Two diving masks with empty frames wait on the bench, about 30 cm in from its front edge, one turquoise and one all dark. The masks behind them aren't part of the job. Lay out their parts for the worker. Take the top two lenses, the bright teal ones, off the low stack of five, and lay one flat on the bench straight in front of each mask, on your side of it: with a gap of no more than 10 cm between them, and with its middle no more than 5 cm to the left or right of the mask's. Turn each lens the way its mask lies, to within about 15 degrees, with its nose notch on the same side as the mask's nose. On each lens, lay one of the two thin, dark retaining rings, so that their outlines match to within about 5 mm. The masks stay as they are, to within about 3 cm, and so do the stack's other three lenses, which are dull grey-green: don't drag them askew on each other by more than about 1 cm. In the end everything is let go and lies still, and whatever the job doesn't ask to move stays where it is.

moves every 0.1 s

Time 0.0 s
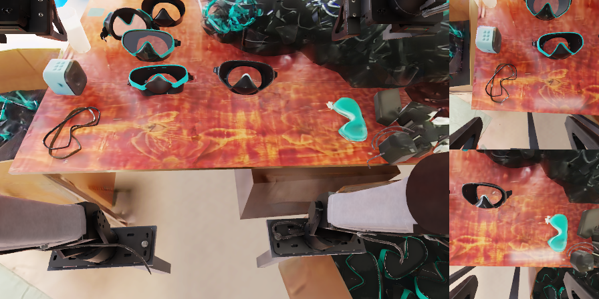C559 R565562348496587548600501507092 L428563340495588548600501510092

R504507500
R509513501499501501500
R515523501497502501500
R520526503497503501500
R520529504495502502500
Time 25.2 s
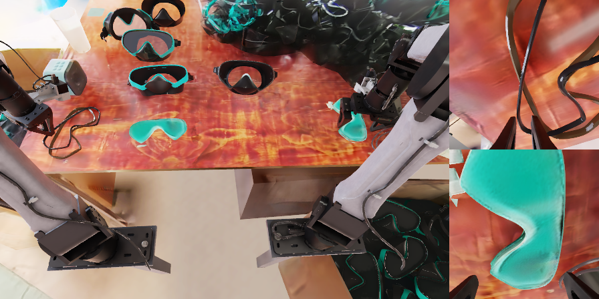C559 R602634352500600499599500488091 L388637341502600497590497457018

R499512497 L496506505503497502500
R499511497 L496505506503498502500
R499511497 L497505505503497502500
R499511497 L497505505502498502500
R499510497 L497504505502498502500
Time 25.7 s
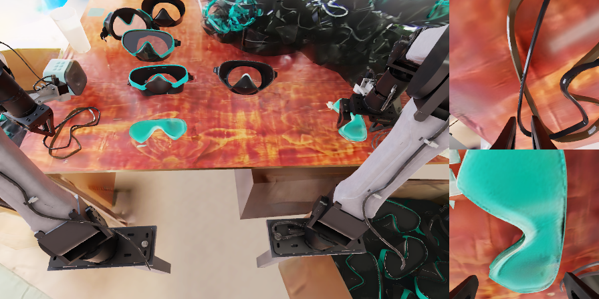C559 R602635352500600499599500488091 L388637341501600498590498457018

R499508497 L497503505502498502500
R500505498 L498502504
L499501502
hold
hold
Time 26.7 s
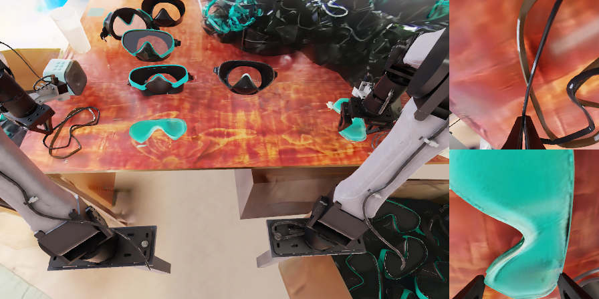C559 R602638351500600499599499487077 L387638342499600500591500459004

R499499500500500500491
R499499500500500500491
R499499500500500500491
R499495500 L500496499
R499491500 L500492499
R499482500 L500483499
R499473500 L501474500
R499474500 L501474500
R501475502 L500475501
R502478504 L499478501
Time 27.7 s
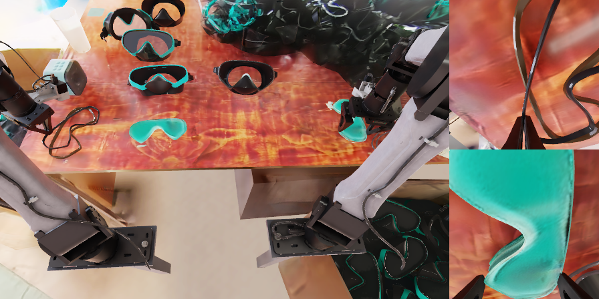C559 R601636349498600496599501488077 L388637342501600498591499460004

R502479505503500498490 L498479502
R503479507504500498490 L498479503
R504479508504500498490 L498479503
R503482507504500498490 L498481503
R502488504503500499490 L499485502
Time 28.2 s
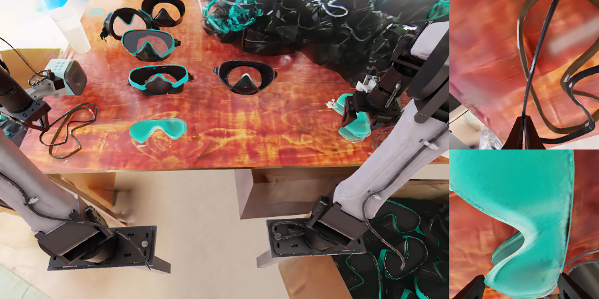C559 R602632351500600499599500488076 L387633342500600499591500460004

R500496500 L500492500
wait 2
R500502501
R500502501
R500502501
R500502501
R500502501
hold
R500502501
hold
R493498499500496500490 L505501502500502500497
R487494496500491500490 L510501502500504500497
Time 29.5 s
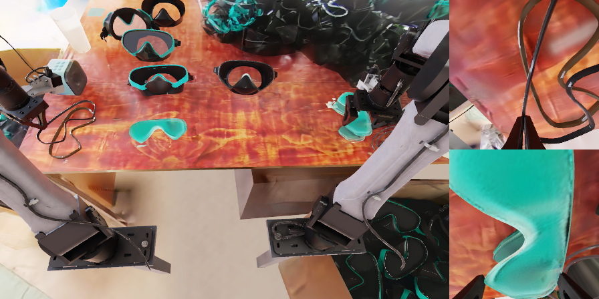C559 R602631350500600499599500488076 L387631342499600500591500459004

R475487492500484500490 L515500503500507500497
R465481488500477500490 L521500503500509500497
R457483484499472500490 L526499503500511500497
R455490482498471501490 L528498504501512500497
R456498481496471501490 L528498505501513500497
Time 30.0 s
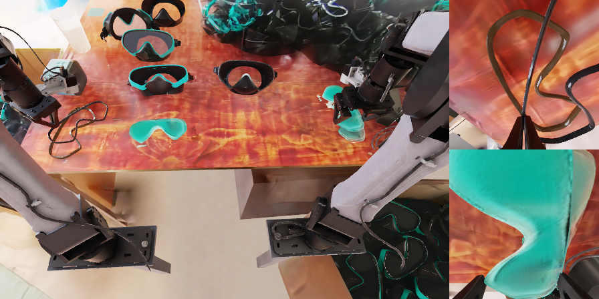C559 R590624349502600502599498514076 L396631343500600498587499450004

R456502482496470501490 L528499505501514501497
R457503484496470501490 L529501505501514501497
R458502485497470500490 L529501505501514501497
R459501487498471500490 L527501506502514501497
R459502488498471500490 L526501507502513501497
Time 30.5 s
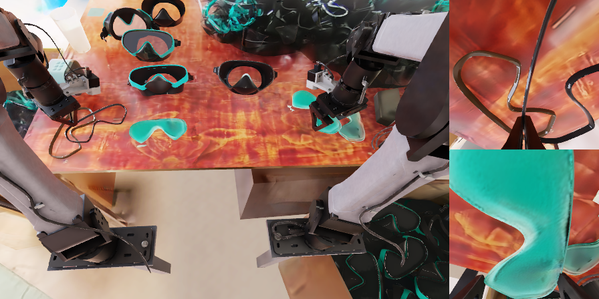C559 R576625347501600501589499546076 L407631345500600497579498438004

R461502490498471500490 L526501506502513501497
R461502491497471500490 L527501507502513501497
R461503492497471500490 L527502506502514501497
R461502492497471500490 L527501506503514500497
R462503493498472500490 L526501506502514500497
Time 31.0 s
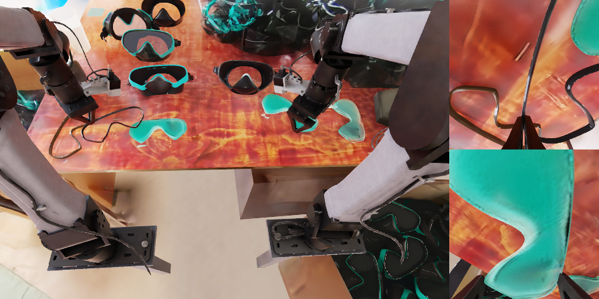C559 R560624348501600501567498574076 L418631346500600497568498427004

R463504494497472500490 L527501506502513500497
R463510497497472499490 L528502507502513500497
R463517501498472499490 L529502506502513500497
R465526505498473499490 L528502505502513500497
R466531510499474500490 L528503505502513500497
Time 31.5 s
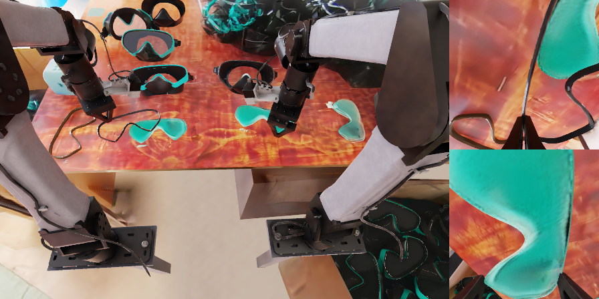C559 R545628347502600499538500593076 L428631348500600497556498417004

R469533512500479500490 L527504505502513500497
R471531512501483500490 L525504505502513500497
R477523511502488500490 L519504504502510500497
R486516508502492500490 L518505504502509500497
R492511506501495500490 L517505504502508500497
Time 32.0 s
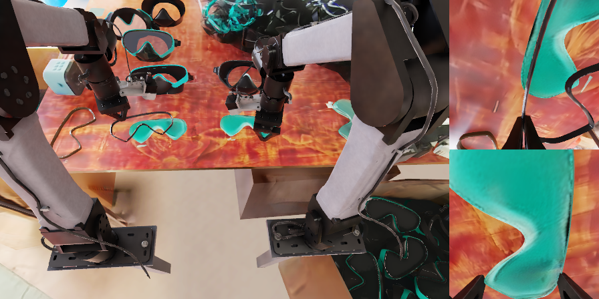C559 R536637350502600499520500598076 L438631350499600498544499410004

R496510504501497500490 L518506503502508500497
R497509501 L513506502501506500497
R497509500 L511506502501505500497
R498509498499497499490 L509506502501505500497
R498509497498497499490 L510506502501505500497
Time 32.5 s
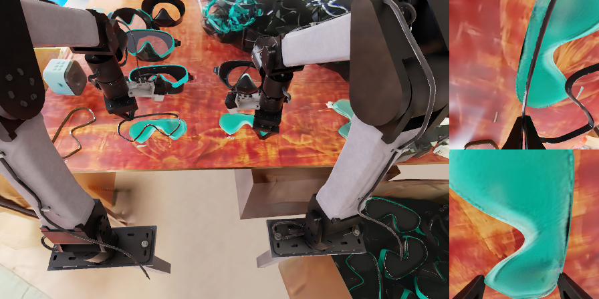C559 R535637351501600502519498598076 L442631351499600499539499408004

R498509496498497499490 L511506503501505500497
R498510496498498499490 L511506503501505500497
R498509497498498499490 L511507503501505500497
R499506497 L507507503501503500497
R500504496 L504507503
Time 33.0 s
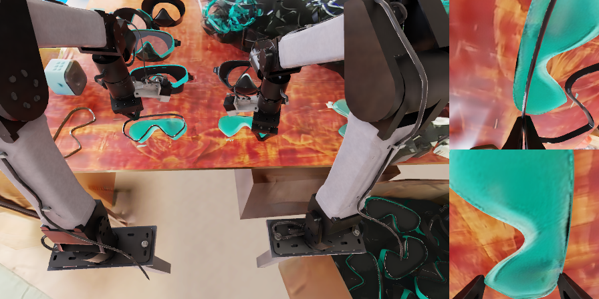C559 R535639351501600500517499598076 L446631351499600500535500406004

R501502497 L502507502
R501502497 L502507502
R501502497 L502507502
R501502497 L502506500
R501502497 L501506499
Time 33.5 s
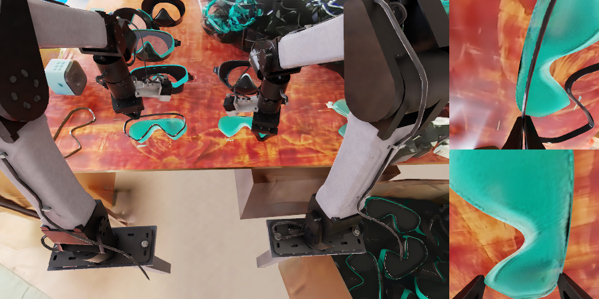C559 R535640351501600500517500599076 L446632352499600501534501406004

R501501497 L501505498
L500504499
L500503499
L500503499
L500503498
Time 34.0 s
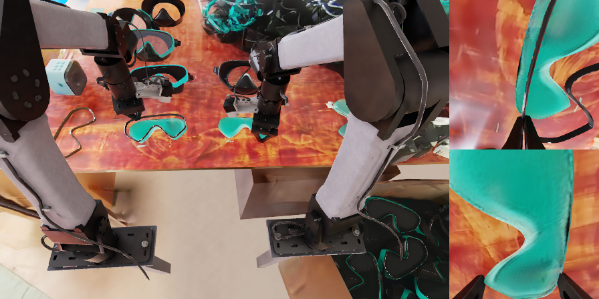C559 R535640351502600500517500599076 L447632352499600501534501406004

hold
hold
hold
hold
R500500500500500500516
R500500500500500500516
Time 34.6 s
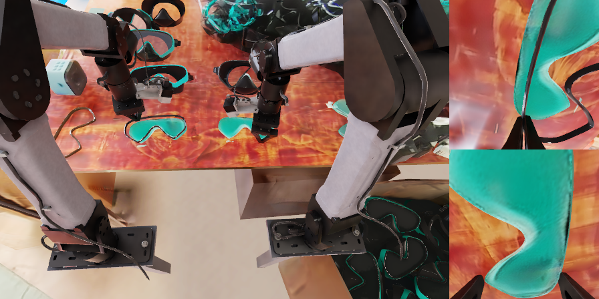C559 R535640351502600500517500599085 L447633352499600500534501406004

R500500500500500500512
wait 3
R500497500 L499502503499501499497
R500493500 L498504506
R500483500 L498508510498501498497
R500474500 L497509514
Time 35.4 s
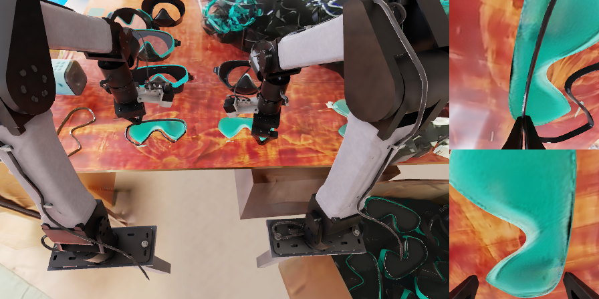C559 R535640350502600498517501599091 L446636351499600496532496405004

R501460499 L498504515
R502447500 L499500514503500497497
R502449499 L499496513504499497497
R505450493 L499497513504499498497
R508455488500501500500 L499497512504498498497
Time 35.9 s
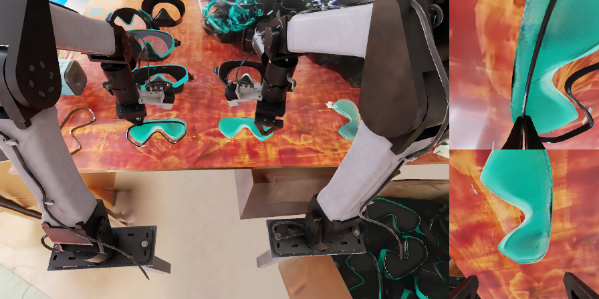C559 R535628350501600500517500599091 L446638352499600495531495405004

R509457486 L499498512503498498497
R508465491 L499498511503498498497
R507469493501502500500 L499498511503498498497
R507472493 L498498511503498498497
R507472494 L498499511503498498497
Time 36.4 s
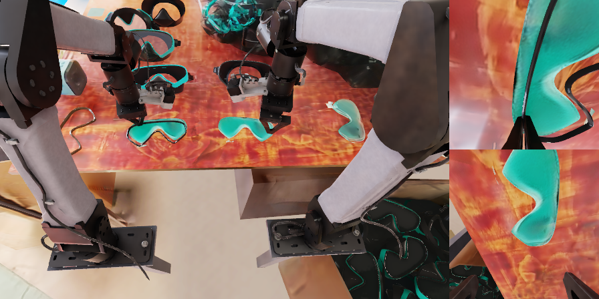C559 R536619346502600498516502599091 L446639352500600495531495405004

R507471496502502501500 L499498510503498499497
R506473498502502501500 L500499508503499499497
R506475498502502501500 L500499506
R506477497502502501500 L500499506
R506476497502502501500 L500499506
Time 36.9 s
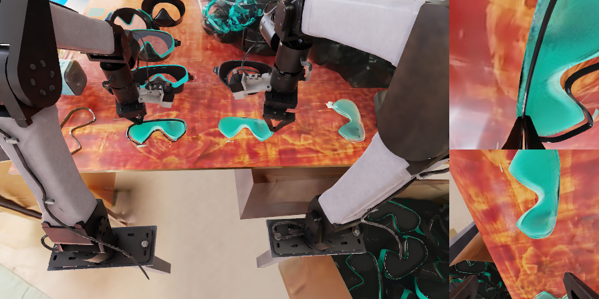C559 R537614344502600497517503599091 L446639353500600496531496405004

R506476498503502501500 L500499505
R505479500503502501500 L500499505
R505482500503502501500 L500499504
R504484501503502501500 L500499503
R504485502503502501500 L501499503
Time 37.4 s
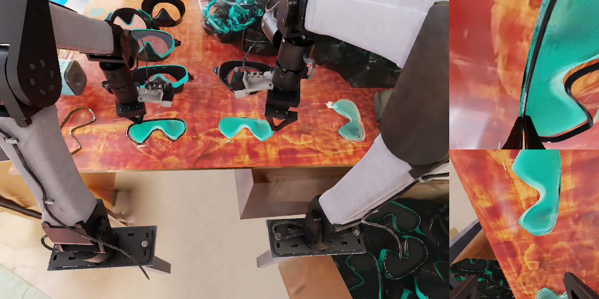C559 R538613343503600497517503598091 L446639354501600497532497405004

R504484502503502501500
R504484502503502501500
R503487502503502501500
R502492500
R501498499
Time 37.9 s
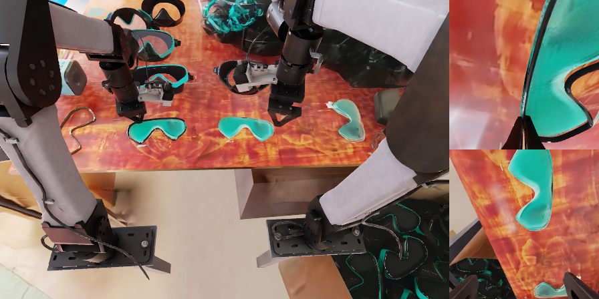C559 R539609343502600500519500598091 L446639354501600497532497405003

hold
hold
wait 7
L499500500500500500514
L499500500500500500513
L500500499500500500510
